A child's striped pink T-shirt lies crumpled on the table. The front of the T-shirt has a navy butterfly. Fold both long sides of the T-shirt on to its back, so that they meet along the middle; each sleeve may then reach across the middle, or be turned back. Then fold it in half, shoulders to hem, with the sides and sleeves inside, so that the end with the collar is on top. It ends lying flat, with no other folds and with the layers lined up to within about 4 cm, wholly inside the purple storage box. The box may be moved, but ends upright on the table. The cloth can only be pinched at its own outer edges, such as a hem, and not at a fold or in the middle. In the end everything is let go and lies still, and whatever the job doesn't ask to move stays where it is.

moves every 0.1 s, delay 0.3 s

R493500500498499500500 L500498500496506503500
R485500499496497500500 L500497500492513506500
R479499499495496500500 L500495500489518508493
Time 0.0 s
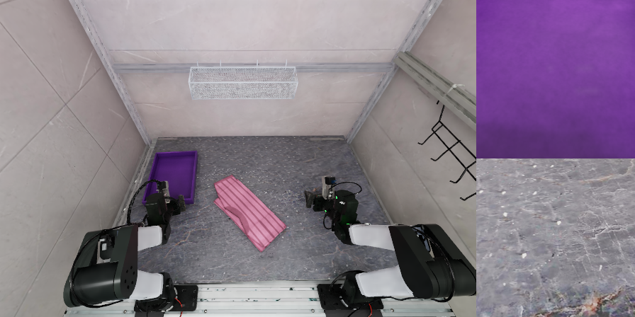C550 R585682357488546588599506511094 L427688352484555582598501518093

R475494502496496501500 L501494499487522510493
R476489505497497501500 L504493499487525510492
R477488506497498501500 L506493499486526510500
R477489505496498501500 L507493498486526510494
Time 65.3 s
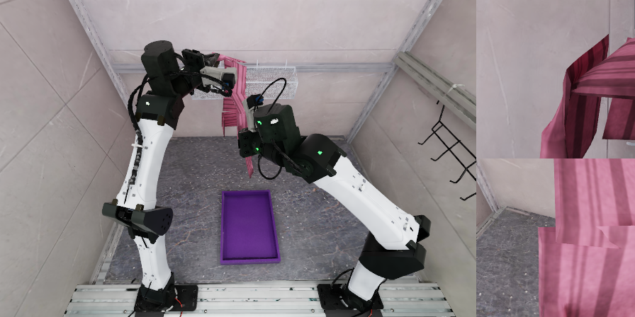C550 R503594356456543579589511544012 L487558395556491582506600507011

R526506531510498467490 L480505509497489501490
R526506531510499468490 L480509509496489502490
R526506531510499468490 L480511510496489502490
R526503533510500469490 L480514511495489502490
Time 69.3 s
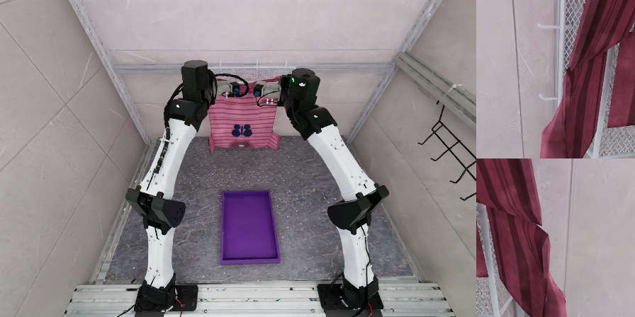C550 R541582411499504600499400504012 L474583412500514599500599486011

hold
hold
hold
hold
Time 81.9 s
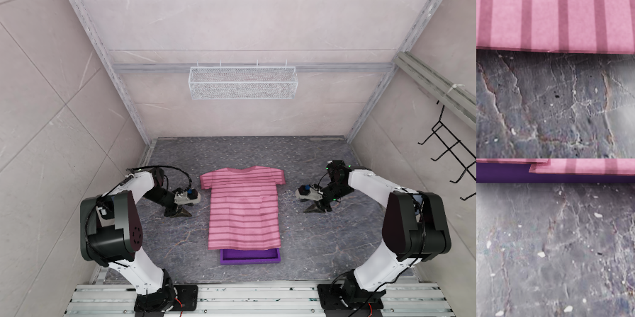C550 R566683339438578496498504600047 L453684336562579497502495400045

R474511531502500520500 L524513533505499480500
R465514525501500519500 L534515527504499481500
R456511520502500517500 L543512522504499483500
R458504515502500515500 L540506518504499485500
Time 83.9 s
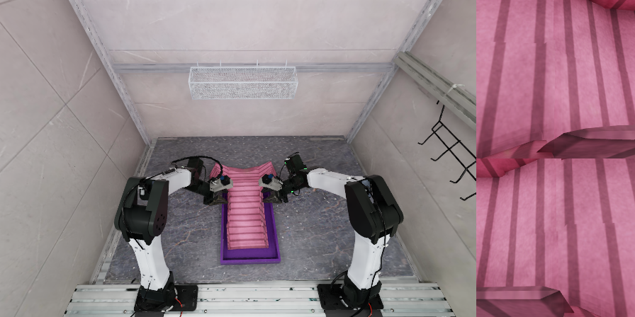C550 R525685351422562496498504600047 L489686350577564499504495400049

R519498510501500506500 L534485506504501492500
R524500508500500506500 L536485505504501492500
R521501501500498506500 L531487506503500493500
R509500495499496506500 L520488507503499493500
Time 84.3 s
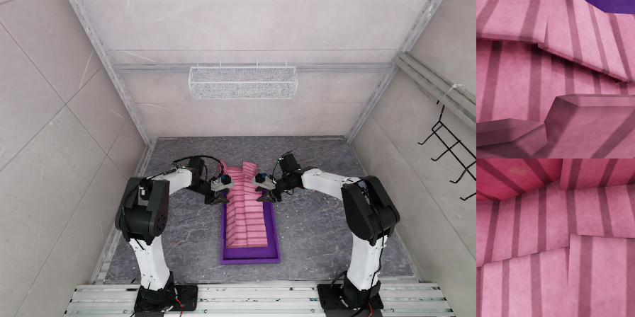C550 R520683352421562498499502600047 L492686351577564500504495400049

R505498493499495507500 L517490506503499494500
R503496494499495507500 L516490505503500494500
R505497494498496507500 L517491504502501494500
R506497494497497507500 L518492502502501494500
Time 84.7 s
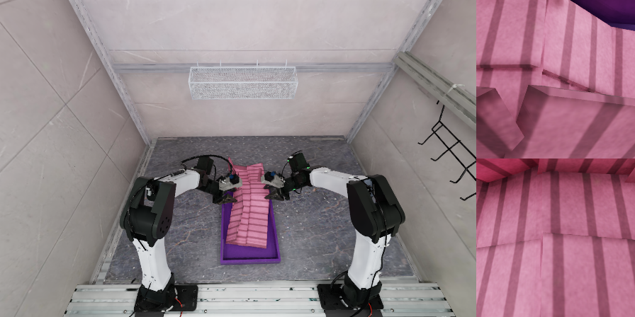C550 R529685355422563501502500600047 L499685351578562500504496400049

R506498494497497506500 L517492503502501494500
R505498494497497506500 L516492504502501494500
R505498493497497506500 L516493504502501494500
R503498494496498506500 L514493504502501495500
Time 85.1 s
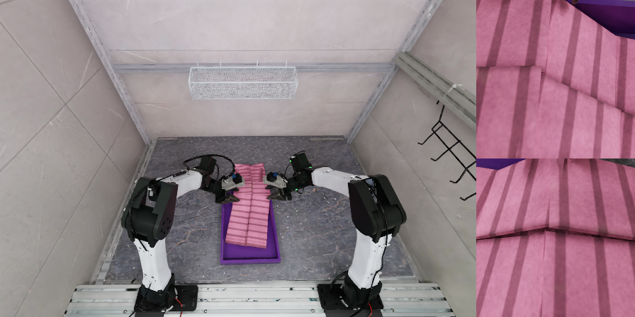C550 R531685355422562501500499600047 L502685351578562501504496400049

R501498494496498506500 L512493504502501495500
R498498493496498506500 L510494504502502495500
R497498494496498506500 L509493504503502494500
R497498494496498506500 L508493504503502494500
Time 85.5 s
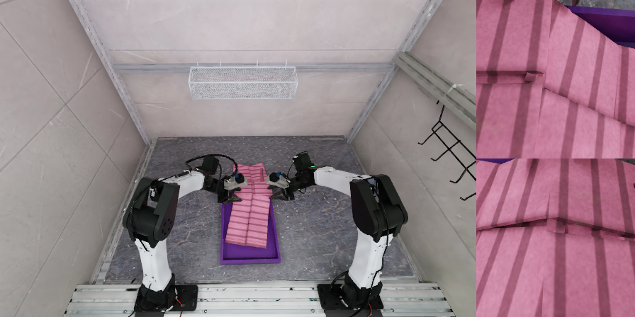C550 R534685355421562500499498600047 L504684351578562501505496400049

R497498494496498506500 L508493504503502494500
R497499495497499505500 L508494503502502494500
R497500497498499504500 L507495501501502495500
R497500498499499503500 L506496500500502496500
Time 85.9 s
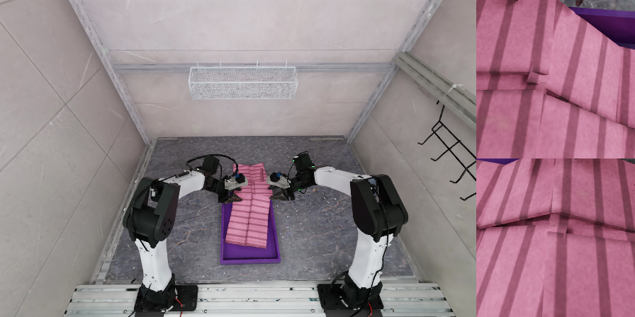C550 R534685354421561499499499600047 L504684352578562502505497400049

R497499501 L504498499
R498499502 L502499500
R499499502
R499499503
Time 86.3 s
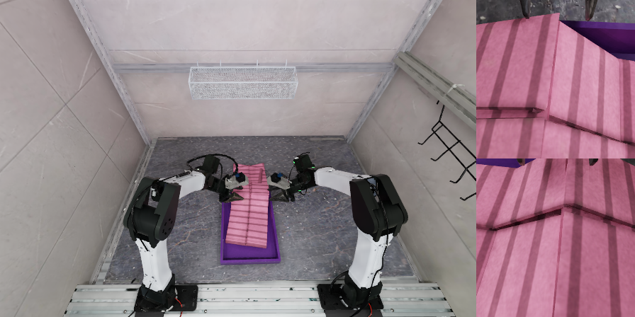C550 R533685353419558497498502600047 L506683352581559502504499400049

R500499502
hold
hold
hold
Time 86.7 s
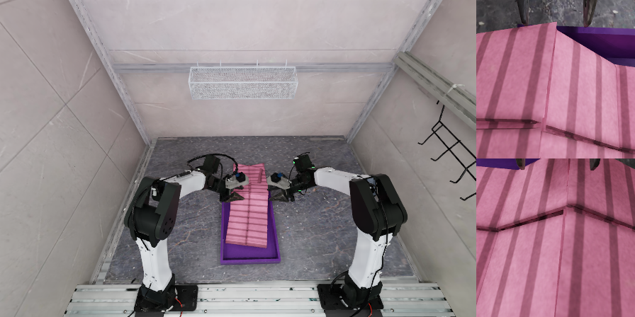C550 R533684353418557497497502600047 L506683353581558502503499400050

hold
hold
hold
hold
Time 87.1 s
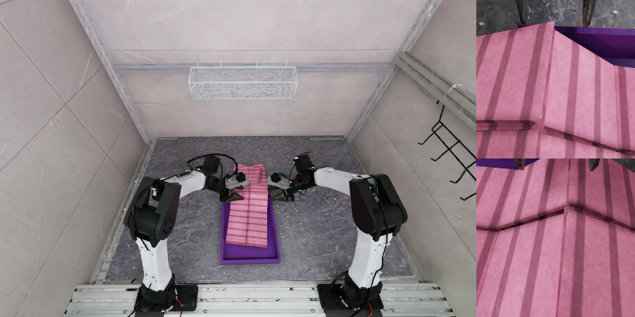C550 R533684353418557497497502600047 L506683353581558502503499400050

hold
hold
hold
hold
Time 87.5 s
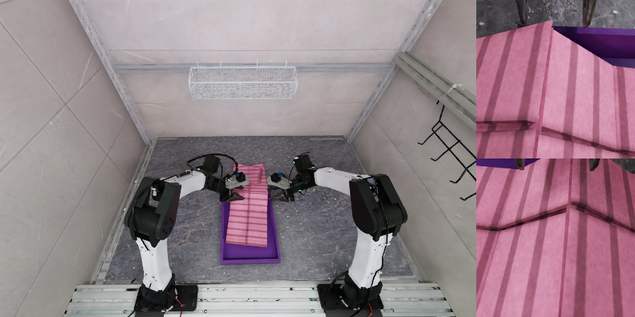C550 R533684353418557497497502600047 L506683353581558502503499400050

hold
hold
hold
hold
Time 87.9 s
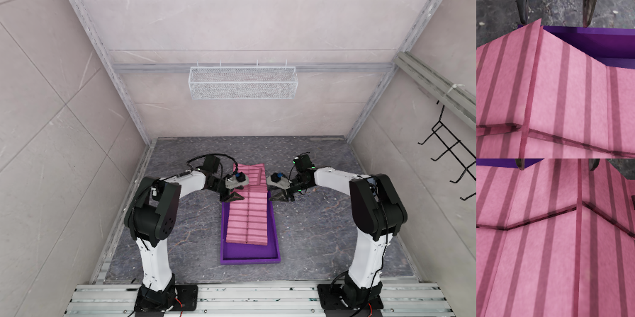C550 R533684353418557497497502600047 L506683353581558502503499400050

hold
hold
R506495495500500502500 L490496511500500508500
R511491489500500504500 L481493522499500516500
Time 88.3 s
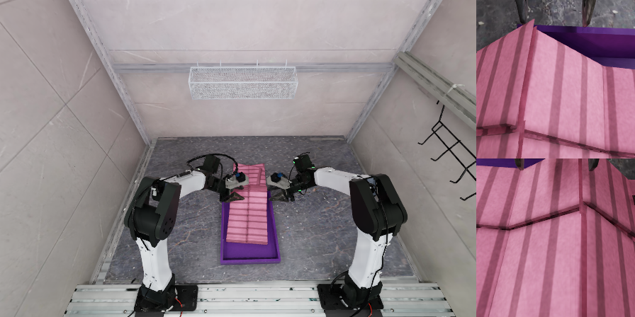C550 R533684353418557497497502600047 L506683352581558501503498400050

R511491489500500504500 L481493521500500515500
R512485483500500506500 L473497519498500520500
R511479480500499508500 L466504515495500524500
R507480482500499507500 L472506511496500520500
R509480481500499508500 L469504513497500522500
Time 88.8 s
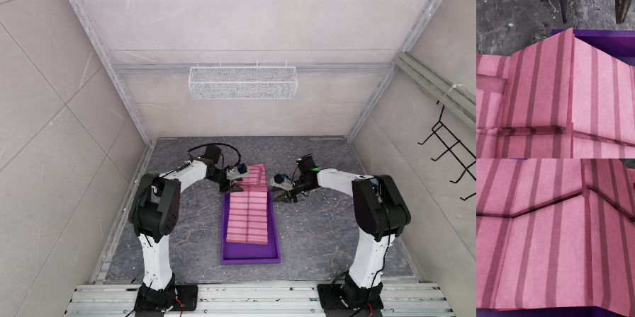C550 R536685352418557498499502600047 L505678360576565503503502400050

R511481478500498508500 L467503514496500525500
R516484472499498509500 L472504527501500526500
R519484470499499510500 L475508530504500527500
R520489468499498510500 L482517528507501526500
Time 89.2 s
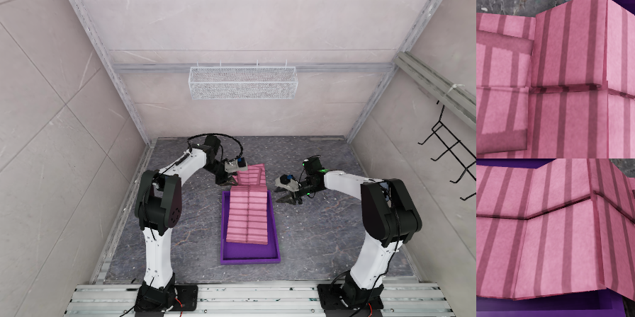C550 R540681348415553499500501600047 L499676368563578503503501400050

R520492466499498510500 L489522532510501525500
R513493473499497509500 L495519520508502518500
R513494472499498509500 L499517523511502517500
R514494471499498509500 L500514531514501517500
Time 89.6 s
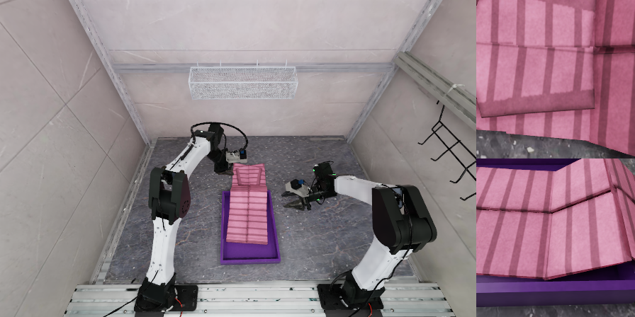C550 R547679342412548500500500600047 L494676381545589510503510401050

R511494473499498508500 L500509531514501514500
R513493474499499508500 L502511534515501514500
R511493475500500508500 L501511531514501514500
R511494473499500508500 L502508534516501513500
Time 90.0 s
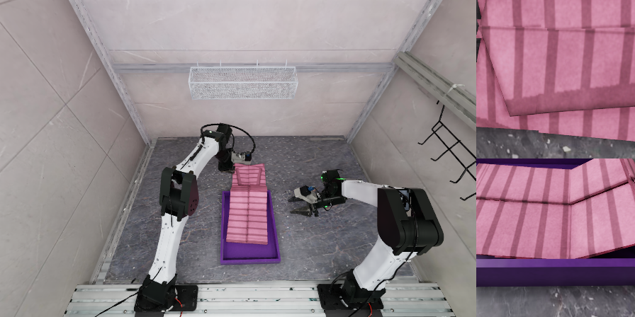C550 R553680336410544500500500600047 L496682388531593518498519402050

R507493478498500506500 L501505525512501510500
R504492481499501506500 L500504521511501509500
R503492482498501506500 L499501522511500508500
R503493481497502506500 L500501522511500507500
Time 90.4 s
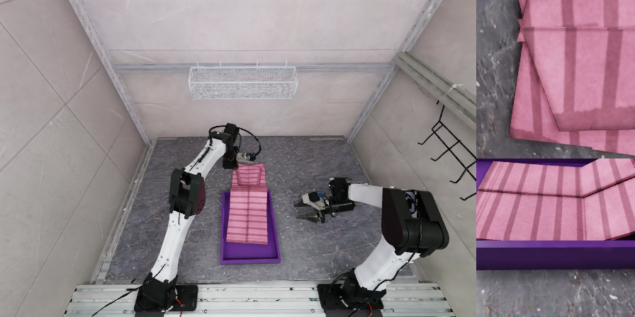C550 R558681331408540502501498600047 L498685395521594528494530405050

R504493485497502506500 L501502520510500507500
R502493485497502505500 L501502517509500506500
R501493486497501505500 L501501516508500506500
R501493485497501505500 L501499516508500505500
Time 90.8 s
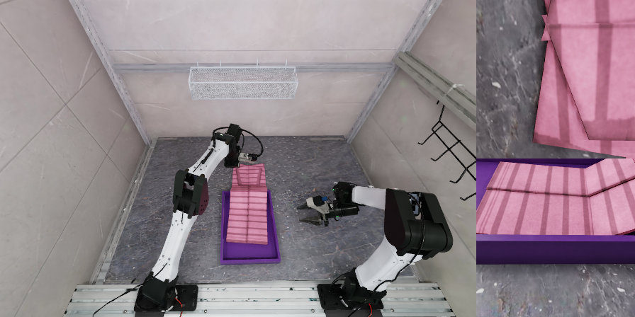C550 R560681328408538503502497600047 L498687400516592535491536407050

R502493486497502505500 L501499517508500505500
R500494486496502505500 L500500513507500504500
R498493488496501505500 L500499510505500504500
R497492490496500505500 L500499507504500503500
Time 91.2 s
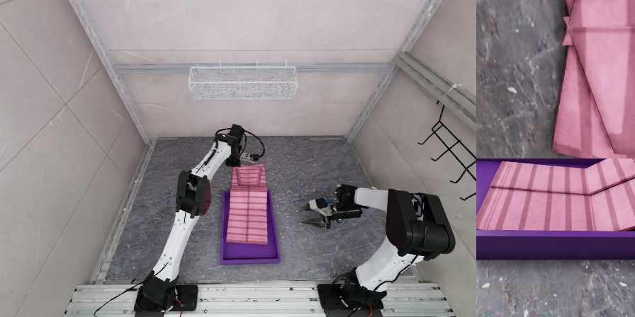C550 R562681327407537504503495600047 L499688403513591539489541409050

R497492491496501504500 L500499506504500502500
R497493492495501504500 L499500503502500502500
R497493492495501504500 L499500503502500502500
R497494493496501504500 L499497503503500502500
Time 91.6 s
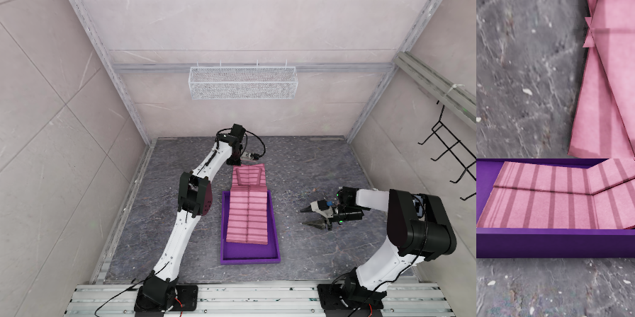C550 R562681325407537505503495600047 L499688405512590542488543411050

R498495494497501503500 L500497503
R499497497 L500498502
L500495501
L500495501
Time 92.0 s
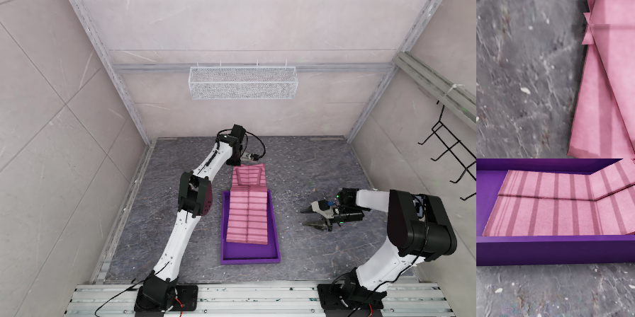C550 R561679324406534504504498600047 L499689406510590543487544411050

L500493500
L500492501
L500493501
L503503497499499499483
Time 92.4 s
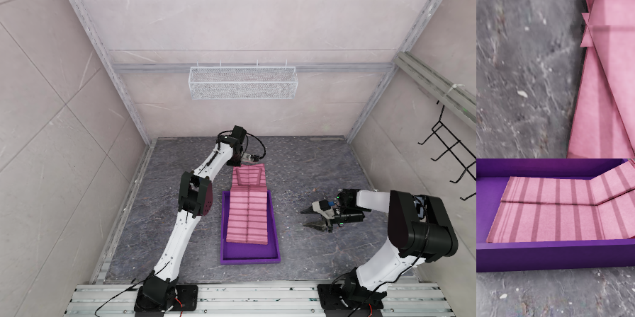C550 R561679323406533505505499600047 L499690406509590543487544411050

L505512495498499499483
L507518493497498500490
L507517493497498499500
L507514496498497499500
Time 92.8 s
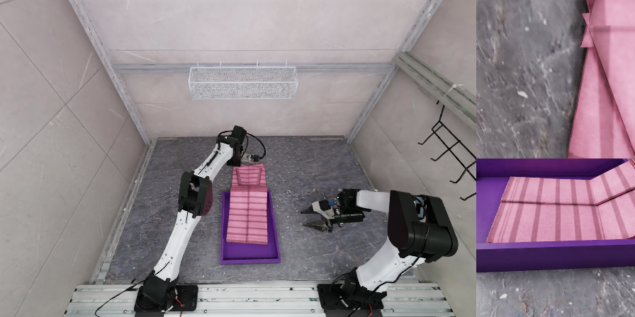C550 R561679323406533505505499600047 L499691406509590543486544411038

L505517496497497499500
L503517496496497499500
L503518495496497500500
L503521496496498500500
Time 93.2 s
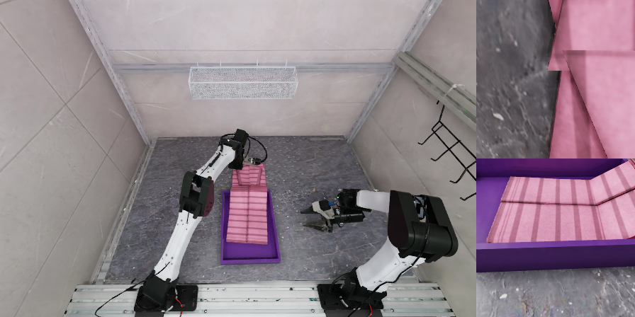C550 R561679323406533505505499600047 L501694404509591541486542410033

L502524496496498500500
L501527496496498500500
L501527496496498500500
L500527495496498500493
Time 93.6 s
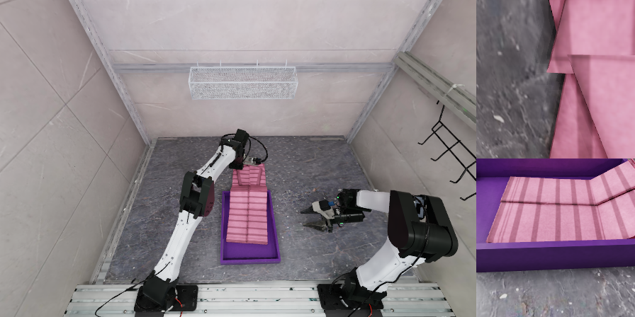C550 R561679323406533505505499600047 L502694404509591542487542410033

L499527493495498501493
L498526492494498501489
L498525492494498501493
L497525492494498501489
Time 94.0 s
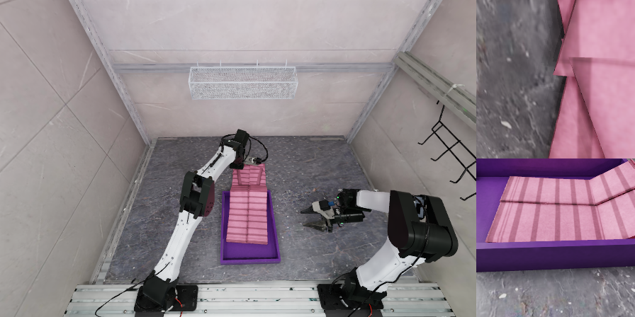C550 R561679323406533505505498600047 L502694405510590543488544411029

L498524493494499501493
L498523493495499501491
L498522494495499501494
L498522494495500501486
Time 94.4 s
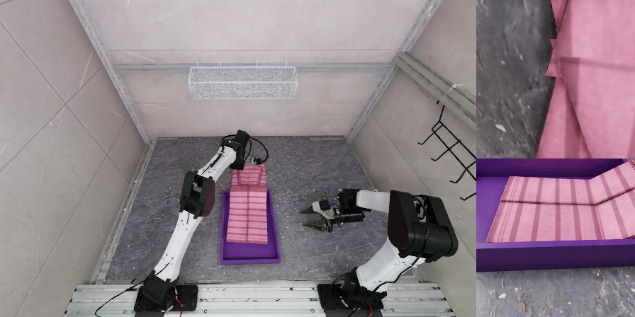C550 R561679323406533505505498600047 L502695404509590543488544411016

L497521492494500502487
L496521490493500502487
L496521490493500502490
L496521489493500503490
